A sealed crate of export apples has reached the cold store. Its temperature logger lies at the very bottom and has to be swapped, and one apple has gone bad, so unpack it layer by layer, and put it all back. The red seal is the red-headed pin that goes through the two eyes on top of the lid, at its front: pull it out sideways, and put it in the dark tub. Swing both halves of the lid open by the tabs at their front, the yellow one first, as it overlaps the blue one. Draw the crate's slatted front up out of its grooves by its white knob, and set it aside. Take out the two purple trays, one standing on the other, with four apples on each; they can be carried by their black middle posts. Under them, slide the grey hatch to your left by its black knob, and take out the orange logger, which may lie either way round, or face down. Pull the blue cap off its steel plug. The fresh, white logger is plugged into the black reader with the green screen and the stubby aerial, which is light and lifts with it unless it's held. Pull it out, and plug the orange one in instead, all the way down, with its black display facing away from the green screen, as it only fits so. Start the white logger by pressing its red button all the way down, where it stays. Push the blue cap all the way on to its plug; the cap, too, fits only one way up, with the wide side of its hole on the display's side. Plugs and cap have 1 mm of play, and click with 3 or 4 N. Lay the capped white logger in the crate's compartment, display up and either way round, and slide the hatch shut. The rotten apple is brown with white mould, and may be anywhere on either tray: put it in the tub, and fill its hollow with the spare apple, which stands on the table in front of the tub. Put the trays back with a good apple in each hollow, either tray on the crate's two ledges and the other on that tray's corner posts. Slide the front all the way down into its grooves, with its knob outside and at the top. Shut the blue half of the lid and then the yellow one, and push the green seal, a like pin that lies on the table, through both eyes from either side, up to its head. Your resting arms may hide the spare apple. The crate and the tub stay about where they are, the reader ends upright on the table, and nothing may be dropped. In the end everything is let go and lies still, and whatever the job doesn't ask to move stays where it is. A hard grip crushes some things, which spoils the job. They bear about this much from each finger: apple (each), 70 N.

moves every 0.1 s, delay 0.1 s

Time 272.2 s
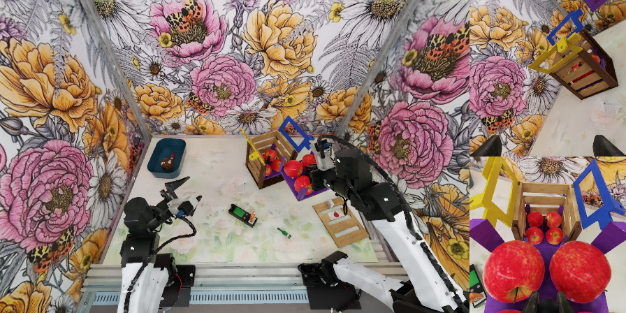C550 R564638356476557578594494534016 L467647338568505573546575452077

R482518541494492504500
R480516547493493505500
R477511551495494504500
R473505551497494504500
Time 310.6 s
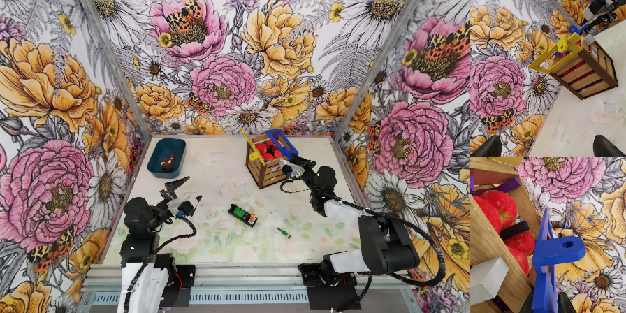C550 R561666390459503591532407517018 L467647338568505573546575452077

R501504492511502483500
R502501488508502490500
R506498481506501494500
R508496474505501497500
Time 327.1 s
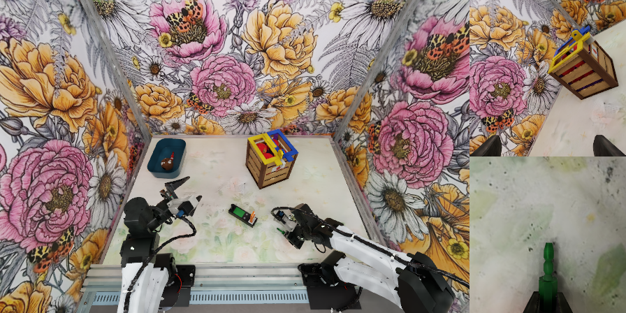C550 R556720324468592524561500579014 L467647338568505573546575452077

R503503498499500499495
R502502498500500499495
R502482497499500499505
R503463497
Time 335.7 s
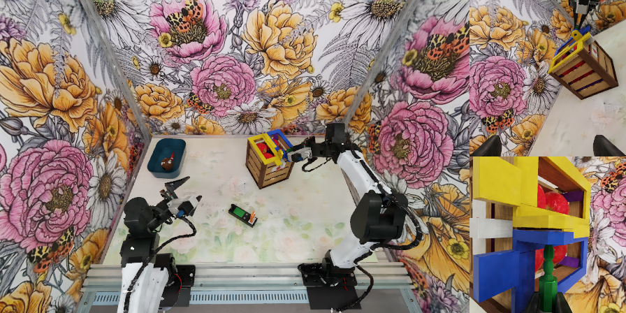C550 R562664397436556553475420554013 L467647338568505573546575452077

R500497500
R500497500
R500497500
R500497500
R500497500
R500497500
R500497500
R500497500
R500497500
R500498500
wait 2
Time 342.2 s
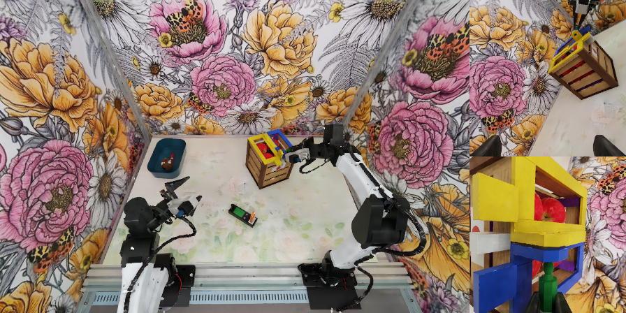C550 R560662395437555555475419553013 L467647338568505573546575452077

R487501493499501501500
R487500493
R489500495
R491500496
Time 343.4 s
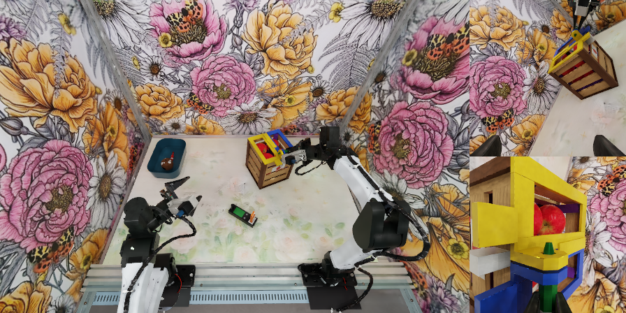C550 R556662394438555556476419553013 L467647338568505573546575452077

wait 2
R498500498
R497500498
R497500498
R498500498
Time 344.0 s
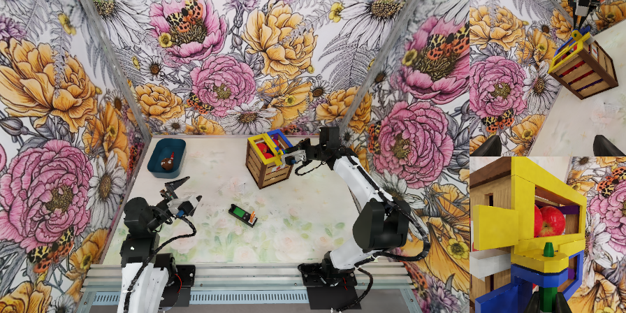C550 R556662394437554556476418553013 L467647338568505573546575452077

R498500498
R498500498
R498500498
R498500498
R498500498
R498500498
R498500498
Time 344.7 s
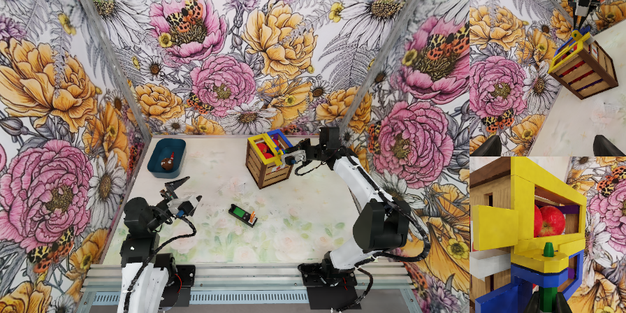C550 R556662394438554556477418553013 L467647338568505573546575452077

R498500498
R498500498
R498500498
R498500498
R498500498
R498500499
R498500499
R499500499499499500514
R500500499499499500512
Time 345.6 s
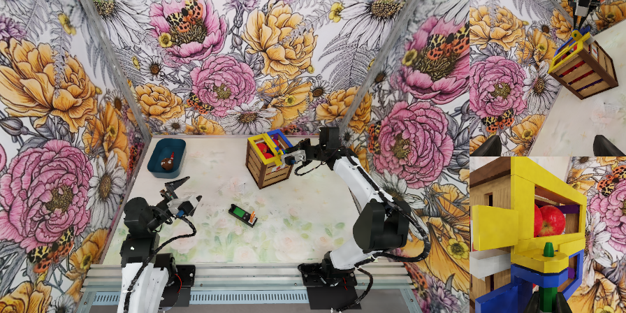C550 R556662394438554556476418553015 L467647338568505573546575452077

R501500500499500500507
R507500504
R515494498
R522488492
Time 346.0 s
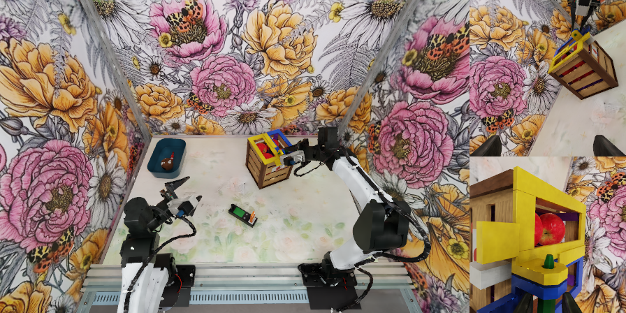C550 R554662392436554554476419553025 L467647338568505573546575452077

R531478483
R539469479
R546464477502502498500
R548464474501501497500
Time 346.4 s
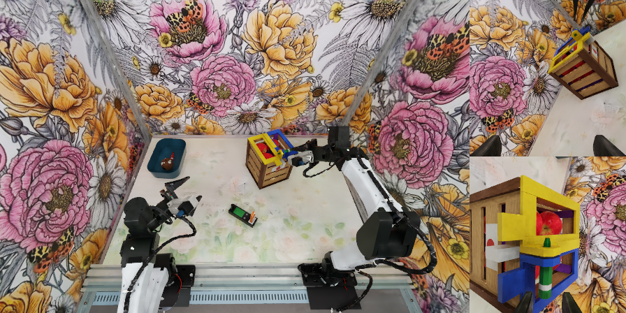C550 R561655386435553554478418553025 L467647338568505573546575452077

R534480481499500497500
R519495488498500497500
R509508495497500498500
R508509500497501498500
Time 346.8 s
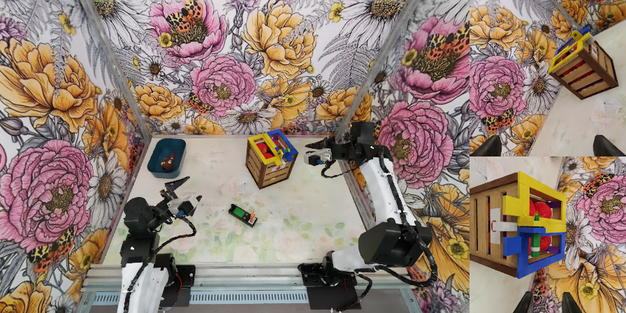C550 R570645381435552556478417551025 L467647338568505573546575452077

R509508503498502497500
R509508504499502497500
R508506505499502497500
R507506505499502498500
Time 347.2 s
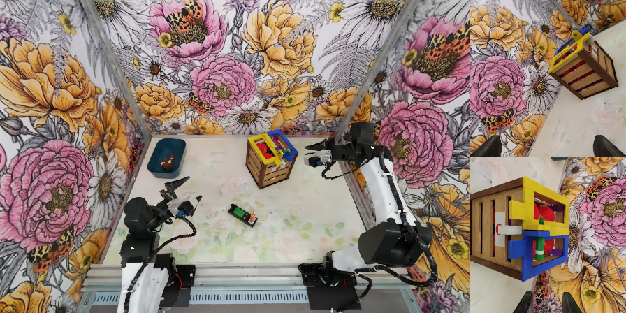C550 R569646379435553554477418552025 L467647338568505573546575452077

R507505505499502498500
R506504505
R504503504
R502501503
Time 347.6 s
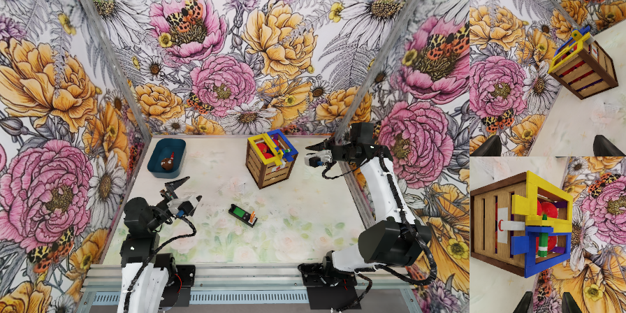C550 R571648380436554554476419553025 L467647338568505573546575452077

R501498501
R500497501
R500498501
hold
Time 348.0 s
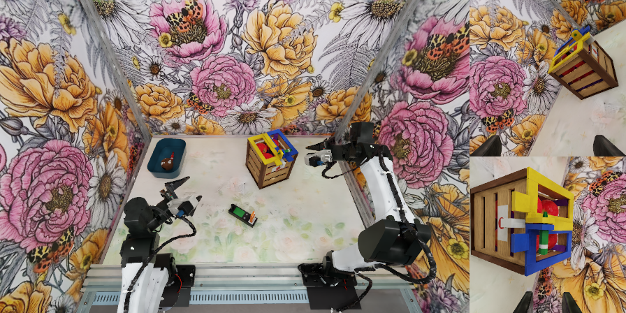C550 R571647381437555555476419553025 L467647338568505573546575452077

hold
hold
hold
hold
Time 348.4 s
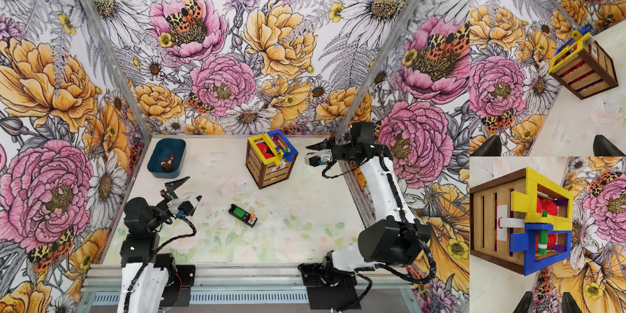C550 R571647381437555555476419553025 L467647338568505573546575452077

hold
hold
hold
hold
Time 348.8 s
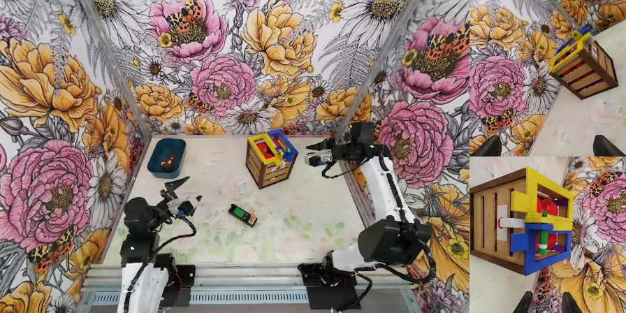C550 R571647381437555555476419553025 L467647338568505573546575452077

hold
hold
hold
hold
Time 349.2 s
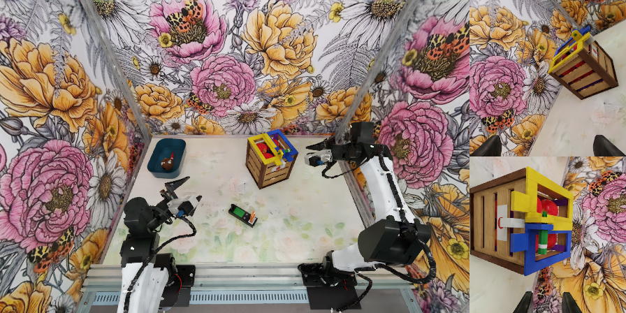C550 R571647381437555555476419553025 L467647338568505573546575452077

done
